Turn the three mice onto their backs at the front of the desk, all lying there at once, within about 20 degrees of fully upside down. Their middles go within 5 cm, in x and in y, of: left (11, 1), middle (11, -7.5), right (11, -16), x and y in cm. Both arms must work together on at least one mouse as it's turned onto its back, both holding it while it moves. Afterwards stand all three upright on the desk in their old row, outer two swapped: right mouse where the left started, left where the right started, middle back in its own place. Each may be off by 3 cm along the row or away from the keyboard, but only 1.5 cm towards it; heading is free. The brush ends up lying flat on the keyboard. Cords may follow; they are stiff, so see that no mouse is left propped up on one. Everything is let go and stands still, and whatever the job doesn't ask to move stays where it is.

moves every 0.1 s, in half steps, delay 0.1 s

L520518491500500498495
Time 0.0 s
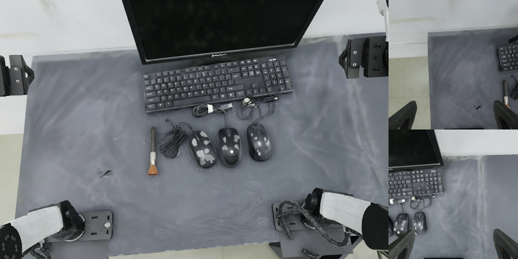C572 R585629329497587549599497511094 L408630320497587549600501504094

L539536484500500496495
L557548475500498496488
L561540475506496496491
L555536477510492496495
L532520489512490497500
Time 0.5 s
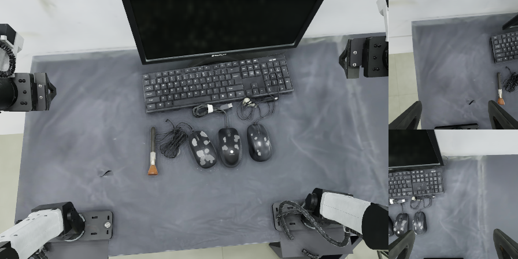C572 R585629329497587549599497511094 L419641314503590544600497500081

L532522493510488498491
L538526492510488498491
L551540484508490496495
L532524489510488498500
L530522493510486498491
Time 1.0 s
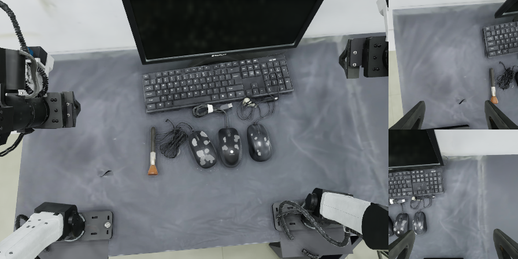C572 R585629329497587549599497511094 L429650309505590543600495500073

L538526494512486495491
L551542486510490496495
L532526491510488496500
L530522495510486496491
L538526496512486493491
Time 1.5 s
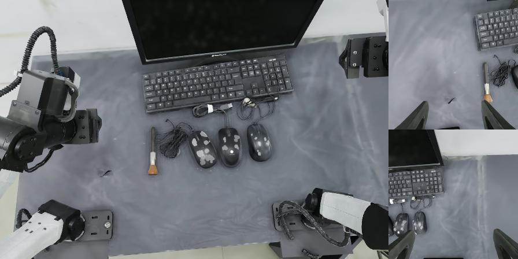C572 R585629329497587549599497511094 L438658306506590543600493501061

L551542486510488494495
L534526492510488494500
L532522497510484494491
L538526498512484491491
L553542487510488492495
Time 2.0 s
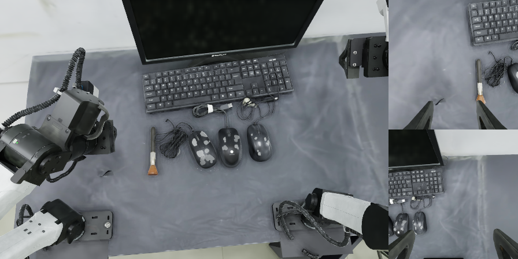C572 R585629329497587549599497511094 L448667301508590543600491501048

L536530494508488494500
L536528498510486494491
L542534500510486494491
L554552489508488494495
L536536498508488496500
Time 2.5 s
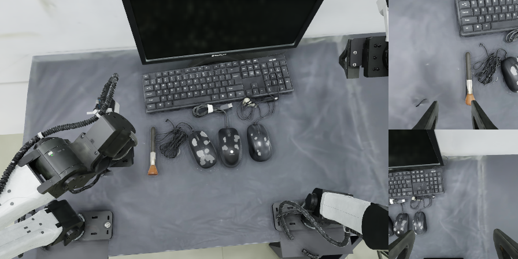C572 R585629329497587549599497511094 L458677296510590542599489501040

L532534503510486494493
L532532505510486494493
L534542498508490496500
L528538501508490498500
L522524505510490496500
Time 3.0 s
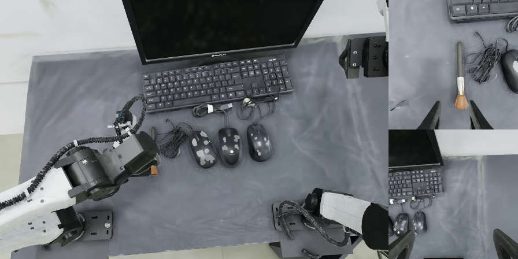C572 R585629329497587549599497511094 L465686293510590542599487504034

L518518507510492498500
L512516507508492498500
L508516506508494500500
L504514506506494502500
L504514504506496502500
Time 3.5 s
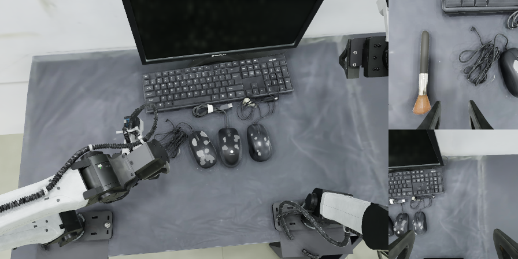C572 R585629329497587549599497511094 L468690293511589543599485505034

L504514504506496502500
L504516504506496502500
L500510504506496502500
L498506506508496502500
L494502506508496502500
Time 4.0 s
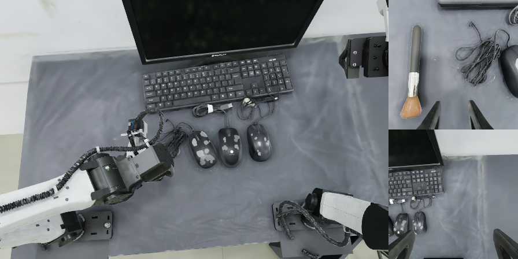C572 R585629329497587549599497511094 L470692292512589543599484505034

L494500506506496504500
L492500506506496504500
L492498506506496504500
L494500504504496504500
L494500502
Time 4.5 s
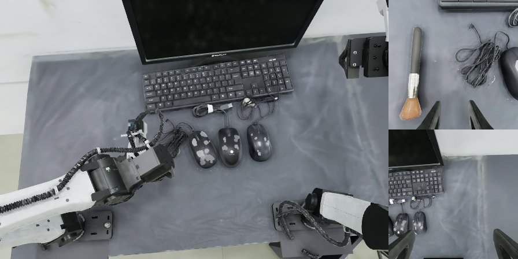C572 R585629329497587549599497511094 L470692293511588545599485506034

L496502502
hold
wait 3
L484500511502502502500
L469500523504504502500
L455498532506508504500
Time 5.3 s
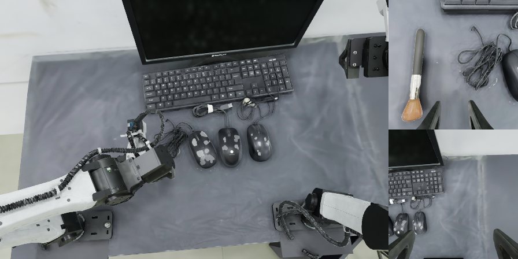C572 R585629329497587549599497511094 L468693294508588546599487508034

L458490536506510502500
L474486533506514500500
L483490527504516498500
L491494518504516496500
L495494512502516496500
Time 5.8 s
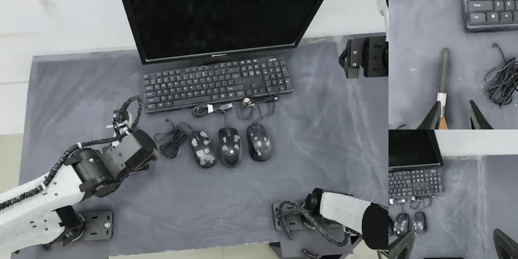C572 R585629329497587549599497511094 L458693300504587549599491507034

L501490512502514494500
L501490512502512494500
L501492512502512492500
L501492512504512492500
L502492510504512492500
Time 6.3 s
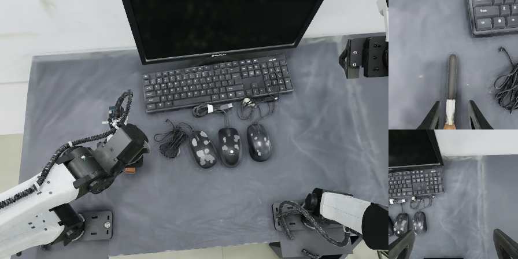C572 R585629329497587549599497511094 L455693303504587550600493504034

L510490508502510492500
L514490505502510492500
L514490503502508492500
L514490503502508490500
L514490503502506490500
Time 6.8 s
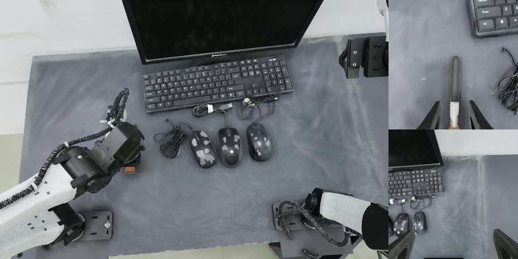C572 R585629329497587549599497511094 L455693303505587550600493502034

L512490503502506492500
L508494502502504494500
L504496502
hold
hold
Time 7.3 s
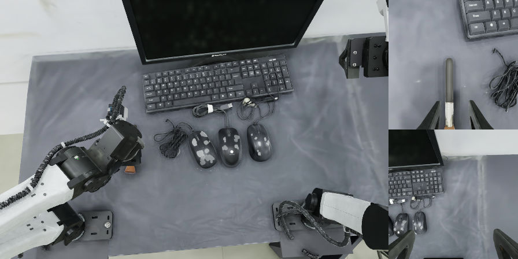C572 R585629329497587549599497511094 L456692304510586551599489499034

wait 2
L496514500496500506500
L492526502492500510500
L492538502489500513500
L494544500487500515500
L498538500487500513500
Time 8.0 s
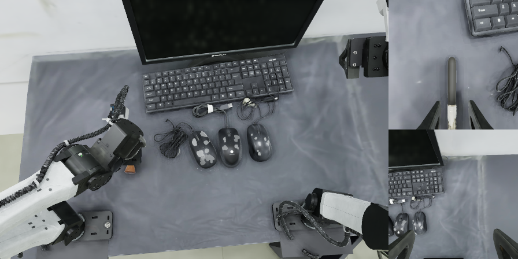C572 R585629329497587549599497511094 L455696304506588547600493500034

L500528500490500510500
L502520500492500508500
L502516502494500506500
L504518504494500506500
L504518504492500506500
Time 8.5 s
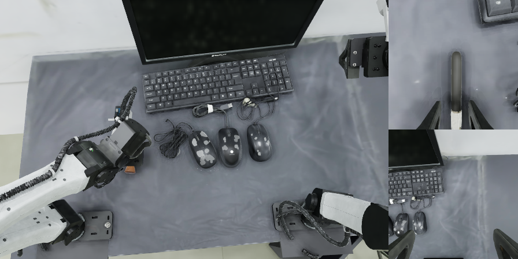C572 R585629329497587549599497511094 L455701303501591542600499500034

L504518504492500506500
L504510506494500504500
L506502508
L506498508
L506498506
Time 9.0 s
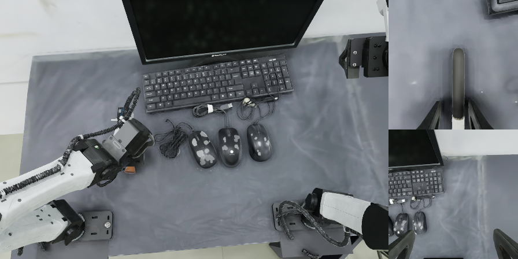C572 R585629329497587549599497511094 L454703303499592539600501500034

L506498506
L506498506
L506498506
L504498504
L504498504
hold
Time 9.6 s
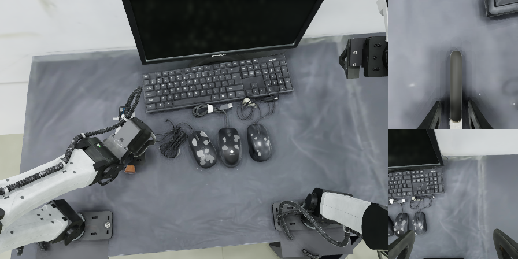C572 R585629329497587549599497511094 L455703304499592539600501500034

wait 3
L498500496
L498500496
L498500496
L498500496
L498500496
hold
L498500498500500502472
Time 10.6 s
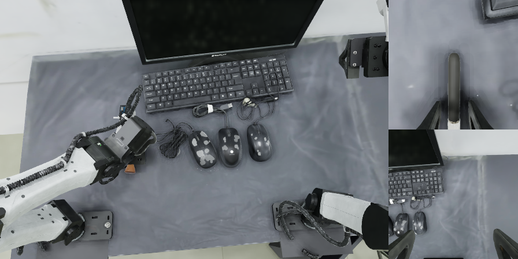C572 R585629329497587549599497511094 L455703304499592539600501500034

L498500498500500502472
L498500500500500502487
L498500500500500502494
L498500500502500500494
L500500500502500500494
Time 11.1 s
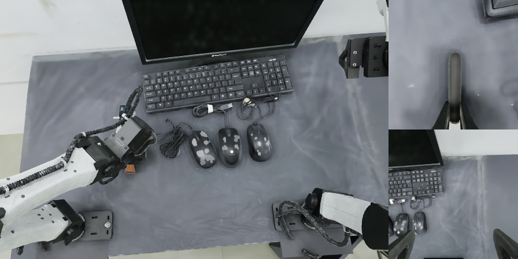C572 R585629329497587549599497511094 L455703304499592539600501500012

L494480502508500494490
L490458500515500487490
L498422508514510493490
L503402512506522504490
L517410521497534520490
L531416529495542524490
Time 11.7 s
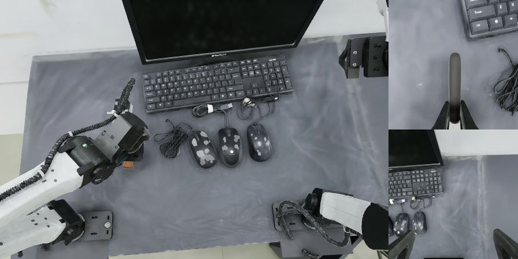C572 R585629329497587549599497511094 L458687308505589546600498493012

L543456530495548526490
L551490528495550526490
L539508518495540520490
L551508524499542514490
L566502535502546510490
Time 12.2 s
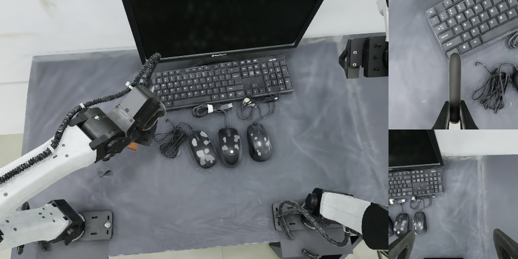C572 R585629329497587549599497511094 L466681315503590544595511471012

L564500533504540506490
L574498541506542504490
L582496548510546502490
L580494546510540500490
L584494548510542500490
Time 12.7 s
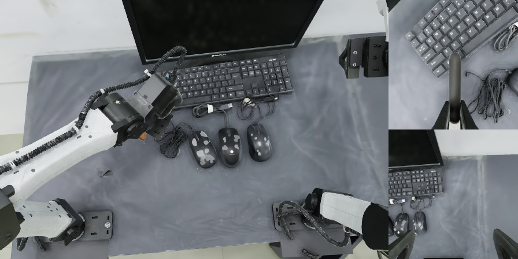C572 R585629329497587549599497511094 L476683323506590542585518450012

L588494550510546500490
L580494546510540498490
L584496548512544497490
L588496548510546500490
L584494544510540498490
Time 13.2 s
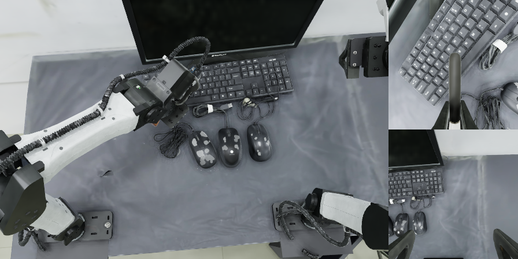C572 R585629329497587549599497511094 L487682331510590543571523434012

L588496546510544498490
L588498546510546500490
L580498540510540500490
L582510540508538500490
L584518540506538502490
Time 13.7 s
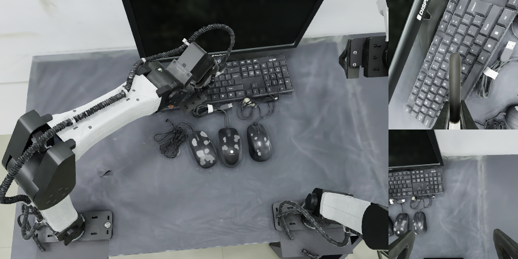C572 R585629329497587549599497511094 L499682340517588544555528422012

L590524546506538500490
L582534540504532500490
L569538529502528500490
L563534523502522498490
L557530519502518498490
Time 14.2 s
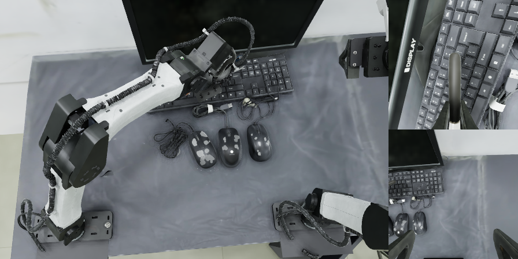C572 R585629329497587549599497511094 L511687349521588543542532415012

L551524516502516496490
L541518510500514496490
L532522505500512496490
L528524501500510496490
L526530499498510496490
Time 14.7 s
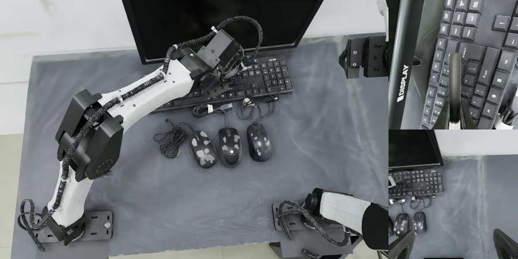C572 R585629329497587549599497511094 L515690352522588543539533414012

L528532501500508496490
L530532501500508494490
L530530503502508494490
L530520505502508492490
L530516505502508492490
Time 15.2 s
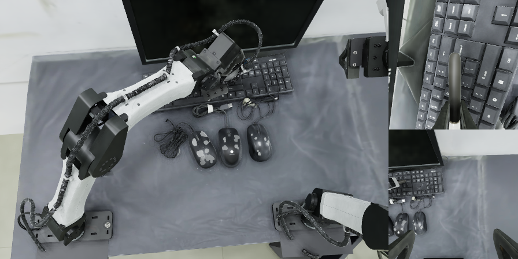C572 R585629329497587549599497511094 L515693352521589542537532413012

L530514503502508492490
L530512503504508492490
L530510505504508492490
L528510505504508492490
L526510503502506492490
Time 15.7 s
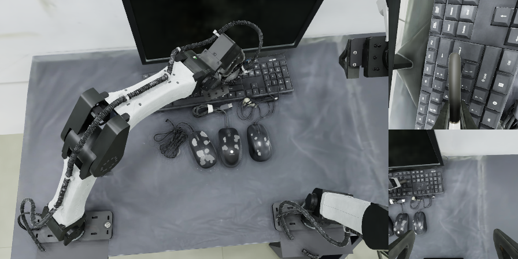C572 R585629329497587549599497511094 L517694352522588542536532413012

L518506501502504494490
L510500502
L504498502
hold
L496502498
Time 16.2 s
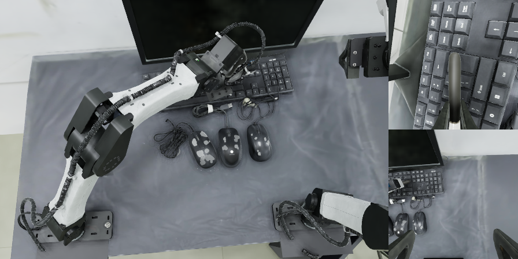C572 R585629329497587549599497511094 L519695353526587542536532412012

L496502498
L496504498
L496502498
L496502498
L496502498
L496502498
L496504498
L496502498
L496502498
L496502498
L496502498
L496502498
L496502498
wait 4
L498498500500500500516
L498498500500500500516
